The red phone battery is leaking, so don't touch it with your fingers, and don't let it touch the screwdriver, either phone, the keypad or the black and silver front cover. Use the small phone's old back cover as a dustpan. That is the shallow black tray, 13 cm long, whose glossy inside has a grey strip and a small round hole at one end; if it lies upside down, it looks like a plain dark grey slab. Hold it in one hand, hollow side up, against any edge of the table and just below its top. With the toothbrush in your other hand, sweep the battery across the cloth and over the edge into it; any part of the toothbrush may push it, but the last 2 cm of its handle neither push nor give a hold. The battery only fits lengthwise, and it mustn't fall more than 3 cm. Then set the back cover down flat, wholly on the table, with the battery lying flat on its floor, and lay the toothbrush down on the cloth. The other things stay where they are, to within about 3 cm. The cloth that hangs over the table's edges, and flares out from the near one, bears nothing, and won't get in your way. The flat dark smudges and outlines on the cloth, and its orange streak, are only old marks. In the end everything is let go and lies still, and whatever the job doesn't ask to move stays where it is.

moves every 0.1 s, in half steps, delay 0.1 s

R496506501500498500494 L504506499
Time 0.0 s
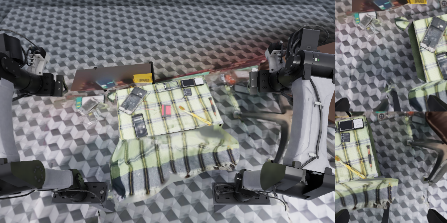C557 R578637359500587549600501499092 L401638358500588547600500501092

R492512503500496500494 L512512499
R483524507500490500490 L523524498503496500495
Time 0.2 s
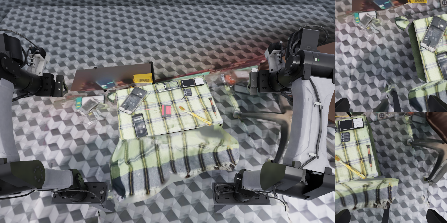C557 R578638359499588548600501499088 L401639358500589546600500501092

R475530513504484499493 L536528499507492503495
R461538518509476499491 L549532497512490503494
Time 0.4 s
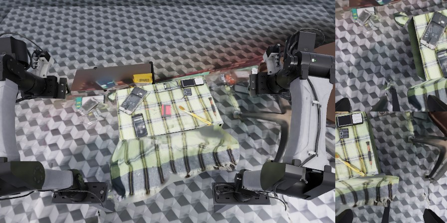C557 R577641359498589545600502500082 L403643358501590543600499500089

R454538521514470500494 L553534499517486503500
R460520519517474500500 L535522504517484503500
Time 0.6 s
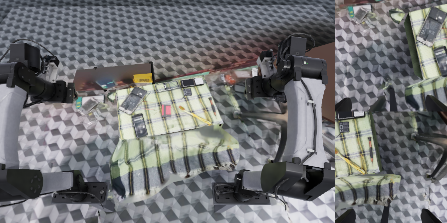C557 R575646359497590543600502503078 L407646357501590543600499500087

R457518526518472502493 L534524510517480503500
R452524529518468502493 L538528512518478502500
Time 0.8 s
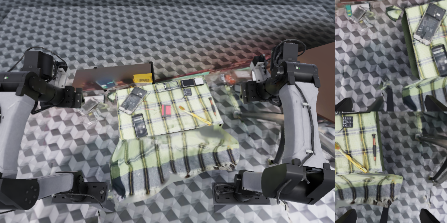C557 R572651360494590543599502511073 L413652355500590544600500501085

R448532527517466503500 L546536506516480501500
R445536527517466503493 L546536506518478502495
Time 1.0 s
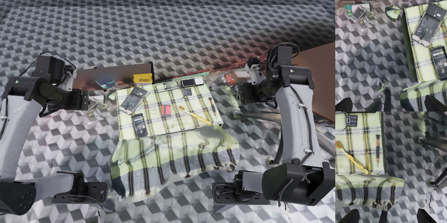C557 R569655361491590543599502517069 L417656355498590544600501503085

R445534530518466504494 L547534511520476500495
R445528530518466504500 L544534510520478500500
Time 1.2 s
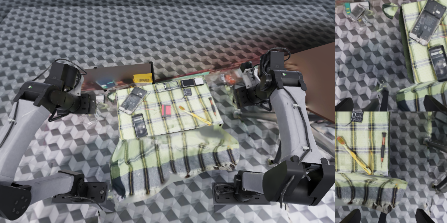C557 R566661362487590542597502524064 L422661354496589545600502505082

R445530530518466504493 L545534512522476499500
R443532531518464504493 L545534512522476499500
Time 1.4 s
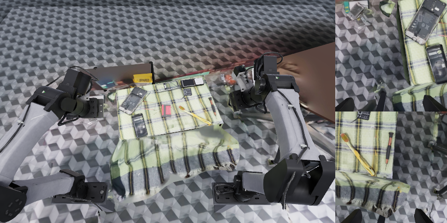C557 R563664362485590541596503529063 L426665354495589545600502506081

R445538530515464504500 L545532512520476498500
R443540531515464504494 L547536513519476499494
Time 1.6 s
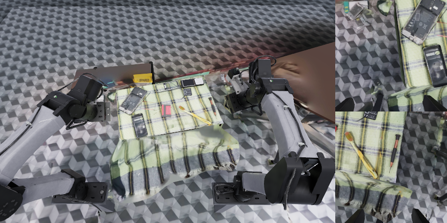C557 R559669364481589542592502538056 L432670353493588548600503509081

R443546533513464505494 L549544514517476500494
R443548531512466506500 L550548511516476501500
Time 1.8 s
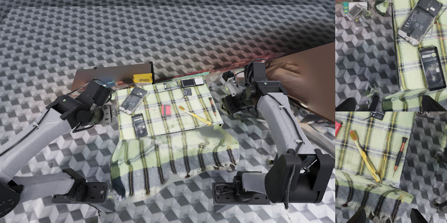C557 R556673365477588541589502545052 L436674353492586550599502512077

R442548532512466506493 L550550511514476500500
R440548533512464506493 L551548513516476498500
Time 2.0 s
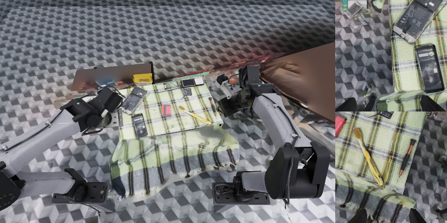C557 R552679366474588540586502551049 L441679352490586550599503515076

R440546530512464506500 L550546511516478498500
R442548529512464506493 L552548507517478500494
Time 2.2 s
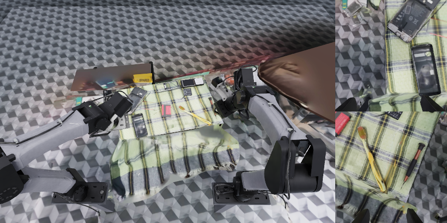C557 R549683367471588538582502557045 L446683352488585551598503518076

R441548527512464506493 L552550507517478500494
R441546527510464507500 L550548508516480501500
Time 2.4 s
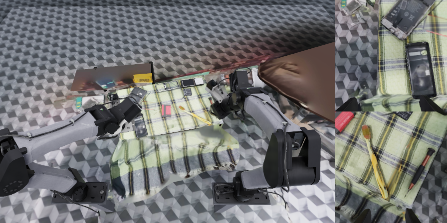C557 R546688369468588536577502563040 L451688352486585552598503521072

R441546525510466507500 L545548507516480501500
R446540524510468507500 L540540508516482501500
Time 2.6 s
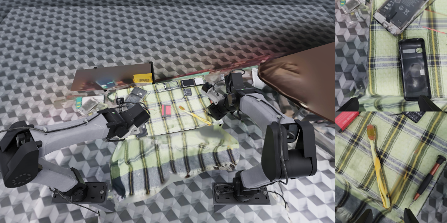C557 R542693370465587534572502569038 L455693352484584552597503524070

R450534519510470507500 L537532508514484500500
R457522516510476507500 L527518510514486500500
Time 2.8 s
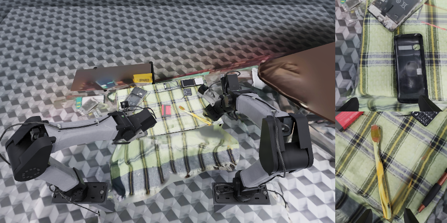C557 R540697371463587532568502573038 L459698351482583552596504527070

R464518511507480507500 L525508511514488500500
R467516509506482508500 L524502513514490500500
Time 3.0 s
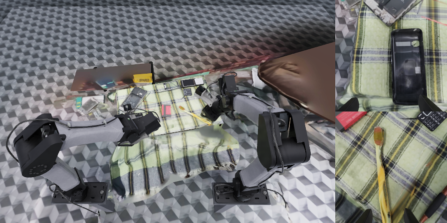C557 R538699373461586532565501576038 L460701351481583553595503530070

R469518508505482507500 L524502513513492501500
R469516505503484508500 L521500512511494502500
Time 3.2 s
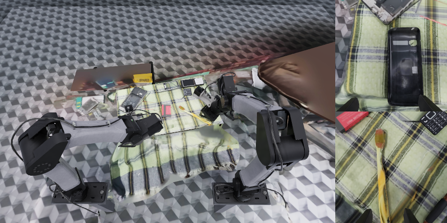C557 R537700373460586532563500578038 L462702351480582553595503531070

R470514502502484506500 L518498512511494502500
R474510501502486506500 L514494510511496502500
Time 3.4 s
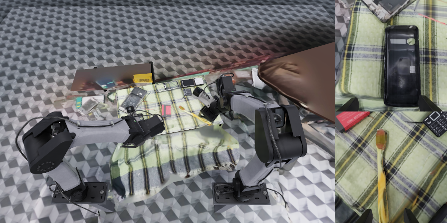C557 R536702374459586531561500579038 L463703351480582554595502532070

R474510501502486506500 L514496510510496503500
R474510501502488506500 L514498510510496503500
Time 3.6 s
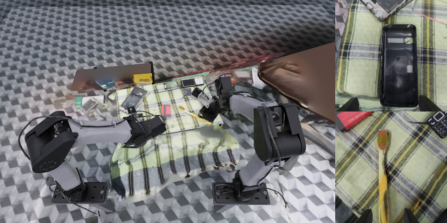C557 R535703374459586530560500580038 L464704351480582554594501533070

R474508501502488506500 L514500510508496504500
R476506500502488506500 L509496509508496504500
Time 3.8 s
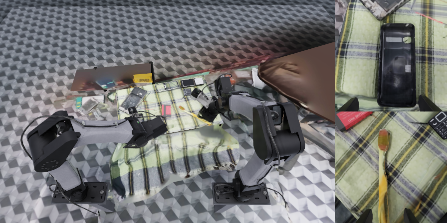C557 R534704374459586530559500581038 L465705351480582554594501533070

R480502500502490506500 L507490510508496504500
R480500500502492506500 L504488509508498504500
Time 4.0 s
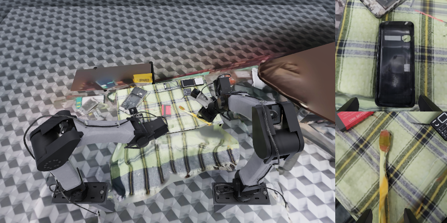C557 R534704374458586530558500582038 L466705351480582554594501534070

R482500498500492507500 L503488508508498504500
R482500498500492507500 L500490507508498504500
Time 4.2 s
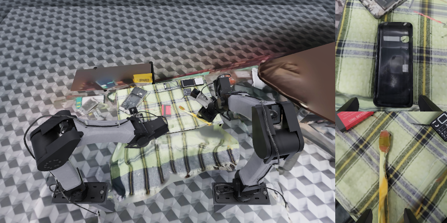C557 R534704374458586530558499582038 L466705351480582554594500534070

R486500498499494506500 L500490507508500504500
R490500500501496504500 L500492507506500505500
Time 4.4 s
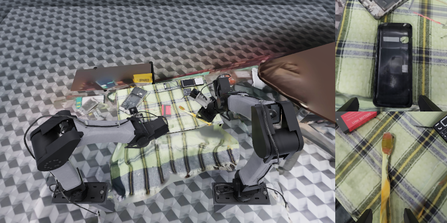C557 R533704374457585529556500583038 L466705351480581555594500535070

R493498500 L501494504505500504500
L500496503
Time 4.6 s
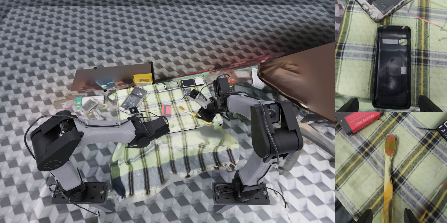C557 R532704374455584529555501583038 L467704352479580557594500535070

hold
L496502498
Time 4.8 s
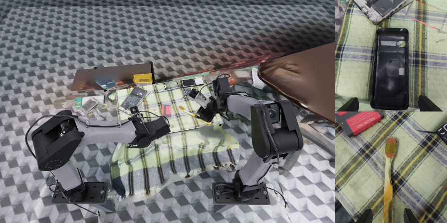C557 R531704374454584529555501584038 L467704352479579558594500535070

L496502498
L496502498
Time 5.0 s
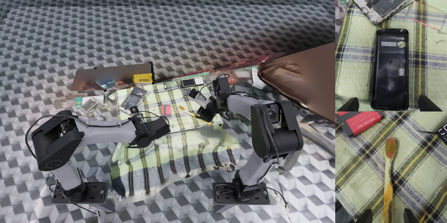C557 R531704374454584529555501584038 L467704353479579558594500535070

L496502498
L496502498
L496502498
L496502498
L496502498
L496502498
L496502498
L496502498
L496502498
L496502498
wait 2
R500506500 L497508500
R500510500 L498514501498504501500
R497520500 L501524504498508501500
R496524501 L503532505498510501500
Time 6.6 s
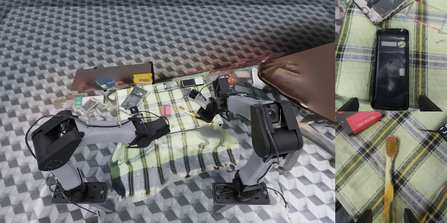C557 R531705374454584529555501584038 L467704352478579558594501534070

R497520502 L510530507499510498500
R498516504 L514526510501508494500
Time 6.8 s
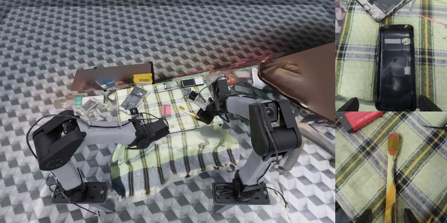C557 R531707373454584528554502584038 L465706352477579557595504532070

R500514507 L516522508501506494500
R500516507 L513524508501504494500
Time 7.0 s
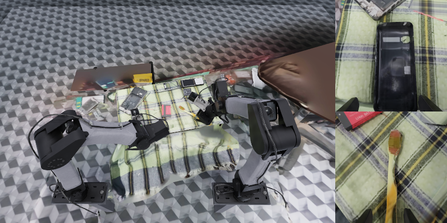C557 R531709373454584528554502584038 L466708352478579557595504531070

R499516506 L513526508501504494500
R501516504 L510526507501504494500
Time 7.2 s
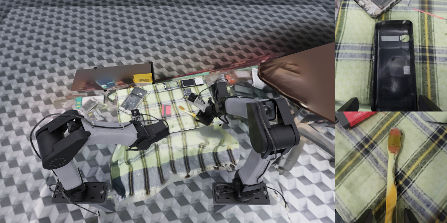C557 R531710373454584528554502584038 L466709352478579558595504531070

R501516504 L512524506501504494500
R501510504 L512518506501502494500
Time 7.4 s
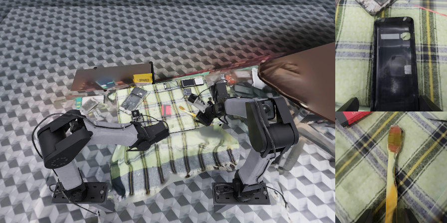C557 R531712373454584528554502584038 L466711352478579558595504530070

R499506506 L512514506501502494500
R502504503 L510510507501502494500
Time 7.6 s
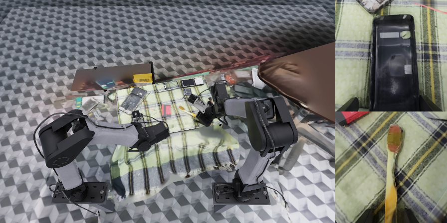C557 R531712373454584529554501584038 L466712352478579558595504530070

R501504502 L510508507500502493500
R503504500 L509508506501502494500
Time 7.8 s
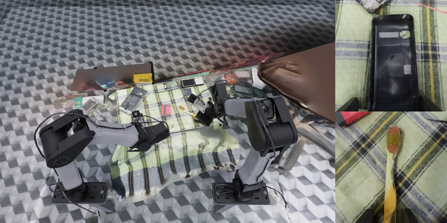C557 R530712374454584529554501584038 L466712352479579558595504530070

R503504500 L508508504501502494500
R503504500 L506506505
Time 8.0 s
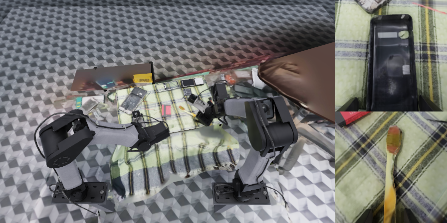C557 R530712374454584529554501584038 L467712352479579558595503530070

R503504500 L505506504
R502504499 L503504500
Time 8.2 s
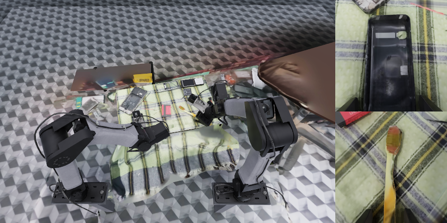C557 R530712374454584529554501584038 L467712353481579559595501530070

R502504499 L499504498
R502504499 L499504498
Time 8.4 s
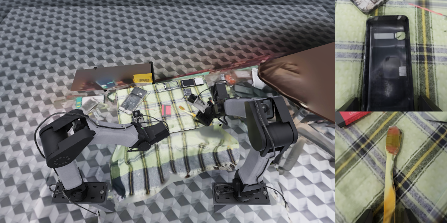C557 R530712374454584529554501584038 L467712353481579559596501529070

R502504499 L499504498
R502504499 L499504498
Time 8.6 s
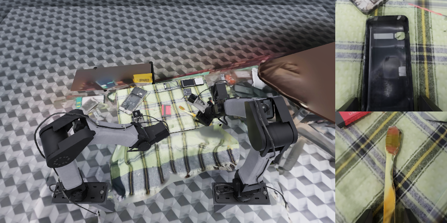C557 R530712374454584529555501584038 L468712353481579559596501529070

R502504499499500498462 L499504498497500500468
R502504499499500498462 L499504498497500500468
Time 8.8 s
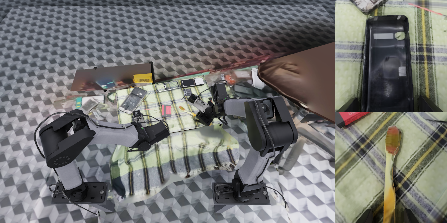C557 R530712374453584529554501584026 L467712353481579559596501529063

R504502499499500498485 L499504496497500500483
R504504499500500497490 L500504497497500500485
